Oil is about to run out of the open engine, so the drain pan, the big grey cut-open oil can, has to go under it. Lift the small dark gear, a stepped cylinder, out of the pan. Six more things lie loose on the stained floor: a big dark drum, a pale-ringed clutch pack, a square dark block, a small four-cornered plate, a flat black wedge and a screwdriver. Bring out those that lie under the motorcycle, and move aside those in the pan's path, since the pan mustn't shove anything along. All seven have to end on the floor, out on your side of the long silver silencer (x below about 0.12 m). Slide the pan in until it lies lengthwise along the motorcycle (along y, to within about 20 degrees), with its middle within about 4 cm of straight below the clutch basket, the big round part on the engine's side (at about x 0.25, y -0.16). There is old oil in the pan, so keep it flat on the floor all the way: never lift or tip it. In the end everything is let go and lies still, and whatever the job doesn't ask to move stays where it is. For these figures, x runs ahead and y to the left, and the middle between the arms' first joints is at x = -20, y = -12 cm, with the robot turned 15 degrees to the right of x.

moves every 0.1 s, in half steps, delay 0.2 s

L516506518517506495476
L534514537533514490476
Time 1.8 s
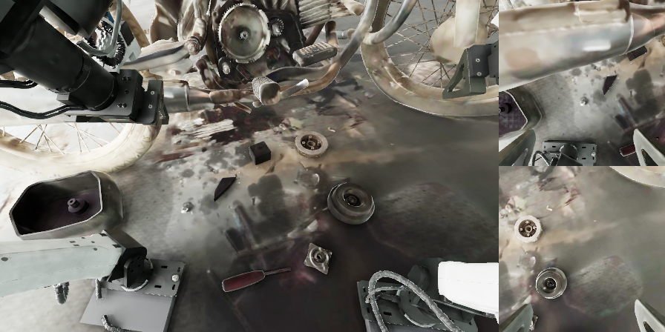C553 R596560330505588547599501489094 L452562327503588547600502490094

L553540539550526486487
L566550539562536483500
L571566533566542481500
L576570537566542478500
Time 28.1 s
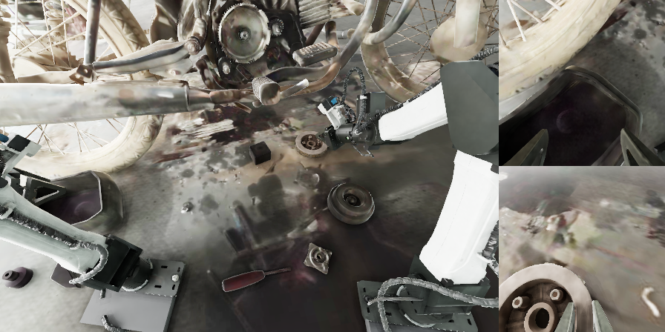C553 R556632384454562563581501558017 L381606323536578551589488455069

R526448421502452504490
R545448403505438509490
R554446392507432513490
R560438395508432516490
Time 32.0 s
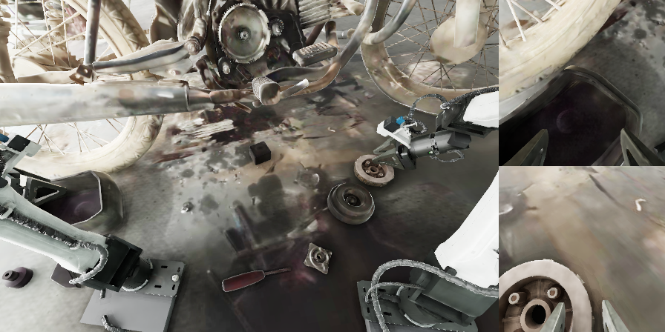C553 R591633358435568533546500589034 L381606323536578551589488455069

R380398523513566506500
R362406517517572511500
R367412520522578514500
R374422521528582522500
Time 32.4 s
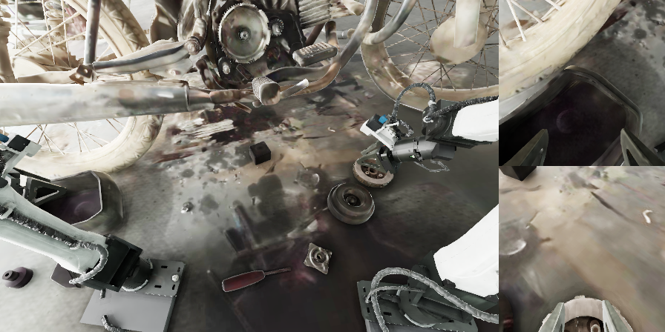C553 R571626352446571546565501576035 L381606323536578551589488455069

R374426518536584528500
R370438507536576528500
R369444501536568528500
R372446501533556526500
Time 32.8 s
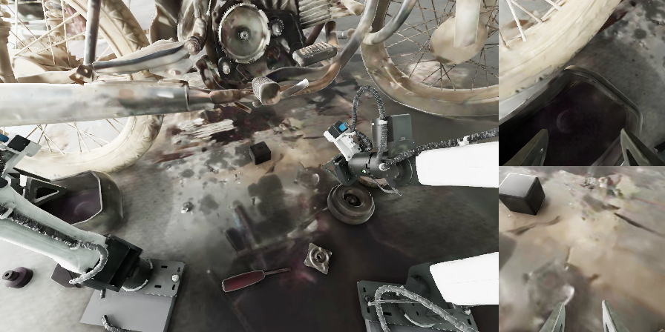C553 R546626345460568561583498556035 L381606323536578551589488455069

R376452496530544523500
R398468497520528520500
R410466501515516520500
R438448520517512524500
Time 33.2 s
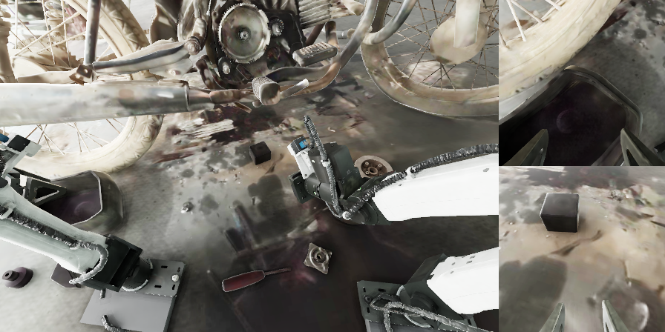C553 R525629336469564570589494545035 L381606323536578551589488455069

R457442529517510524500
R469446527516506522500
R470450525514504521500
R469452524512502520500
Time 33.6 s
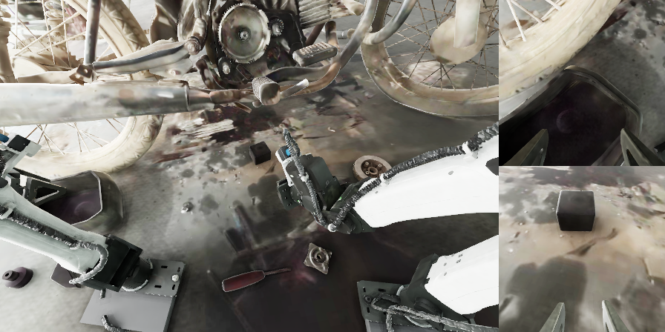C553 R521628337471562573591494541035 L381606323536578551589488455069

R468454521512502520500
R471458518509500517500
R480470510506500512500
R489484504503500505500
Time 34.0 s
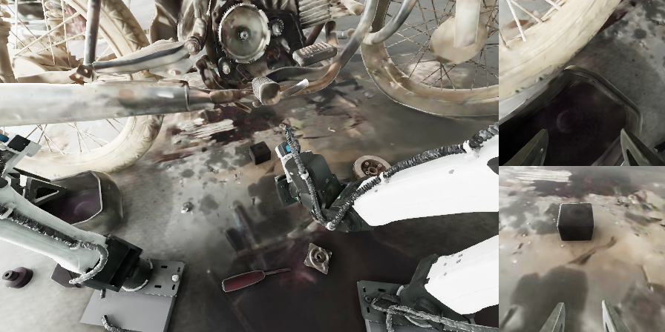C553 R519624339469558575592498540035 L381606323536578551589488455069

R494492501
R498494499
R500496500
R500496500
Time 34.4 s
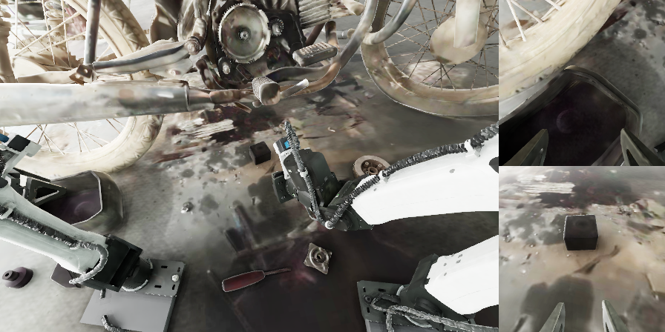C553 R517623339467556576592499540035 L381606323536578551589488455069

R500496500
R500496500
R500496500
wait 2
R491500518502498501540
R479504537503496502540
R472516555502496501530
R472538565498496499510
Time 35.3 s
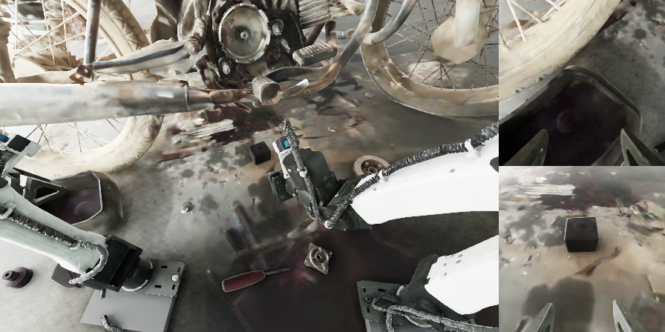C553 R515620341466554577592500540074 L381606323536578551589488455069

R478550567495496496505
R477550565495494496500
R474548566495492496500
R474550566495492496500
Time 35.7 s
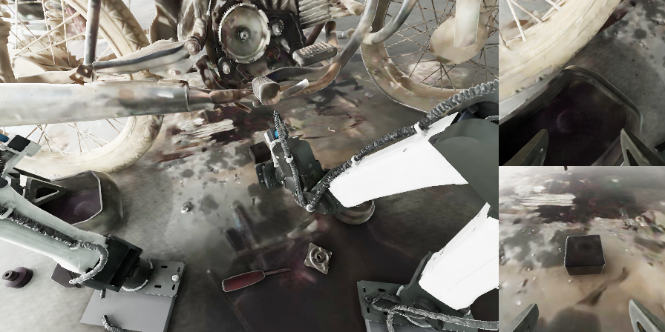C553 R511624352467554578592501538083 L381606323536578551589488455069

R476552563495494496500
R480554558494494495500
R485550544494494495500
R493548535494494495500
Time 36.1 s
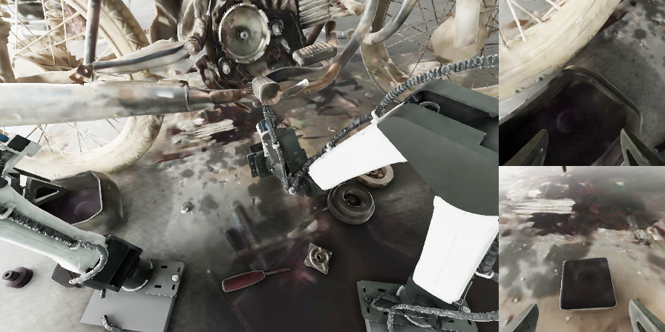C553 R506627363467553578592501538083 L381606323536578551589488455069

R497550526492494494500
R500552523492494494500
R503550512493494492500
R508548503492494491500
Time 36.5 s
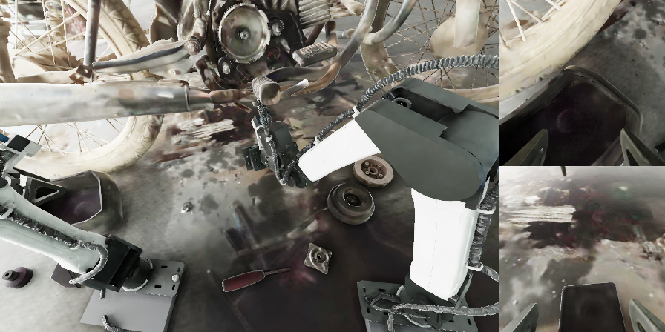C553 R503628369467552579592502538083 L381606323536578551589488455069

R511546499491494493500
R510544497492496494500
R510544497492496494500
R511544499492496494500
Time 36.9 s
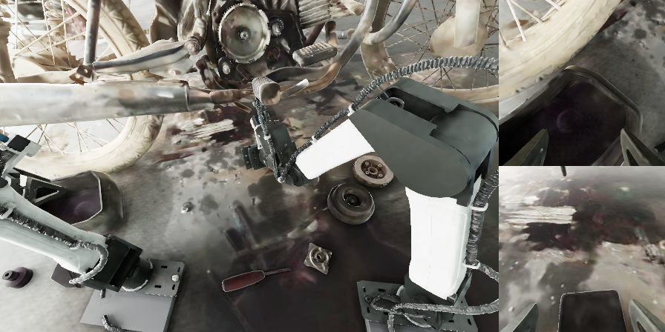C553 R502628370466552579592501539083 L381606323536578551589488455069

R508538499492496494500
R506522499495496496500
R501508498
hold
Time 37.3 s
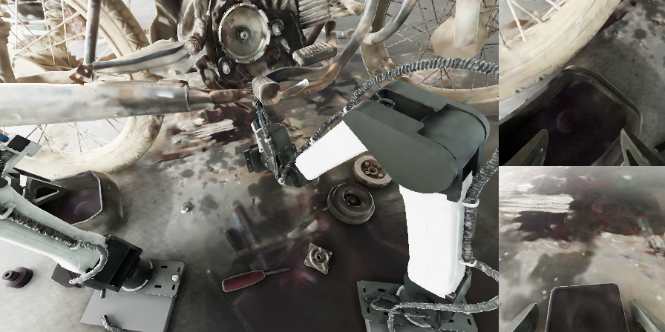C553 R504634370467556576592500540083 L381606323536578551589488455069

hold
hold
hold
R500500500500502500460
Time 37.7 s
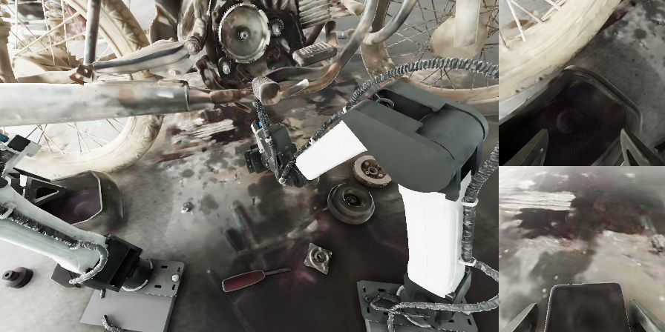C553 R504634369466556576591500541083 L381606323536578551589488455069

R500500500500502500460
R502500501500502500460
R500500500500500500460
R500502500500502500460
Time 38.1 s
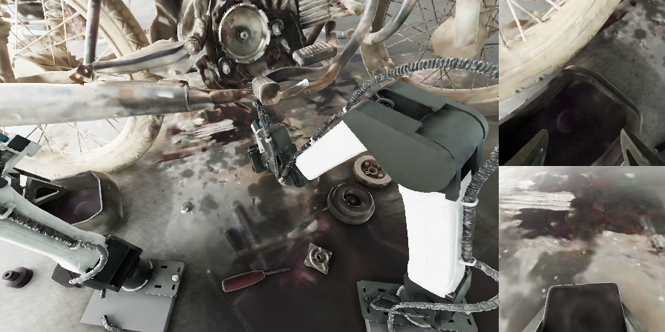C553 R504634370466556576591500541056 L381606323536578551589488455069

R500500500500502500460
R508494486
R514488473
R523482457
R536478444
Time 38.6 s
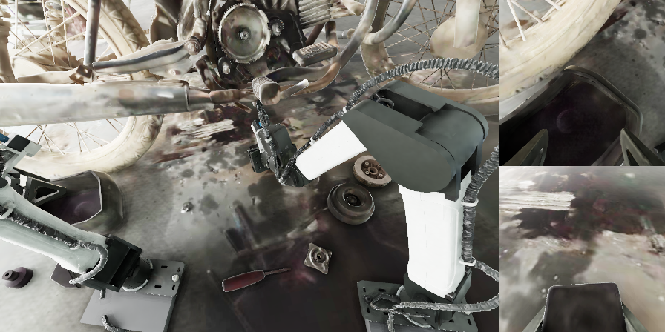C553 R504634369466555576591500541056 L381606323536578551589488455069

R546470429
R545460423
R559450409498500499490
R568440404498500499490
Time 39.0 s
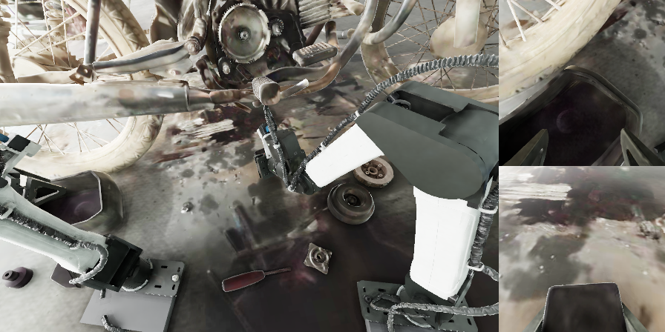C553 R511634360467558575591499541056 L381606323536578551589488455069

R591428401500498500490
R603420405499494502490
R617424416498492503490
R626434426496490502490
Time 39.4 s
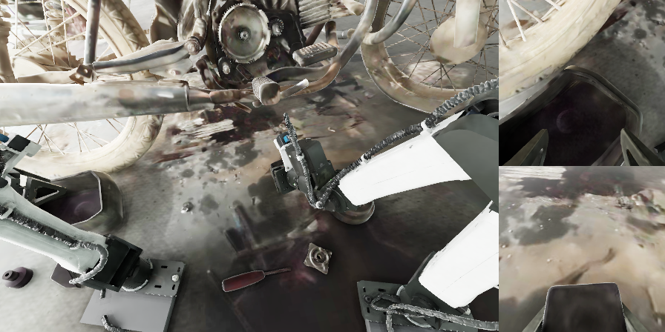C553 R524626344468562572591499542056 L381606323536578551589488455069

R626450431496486502490
R618462425495480503490
R613474424499476504490
R606478423503472505490
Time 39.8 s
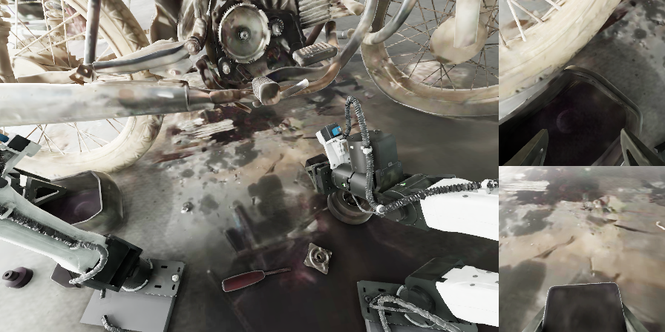C553 R548614337469559574592501538056 L381606323536578551589488455069

R604490426509472502490
R598496430513472500490
R593510436515474497490
R592512445518474496490
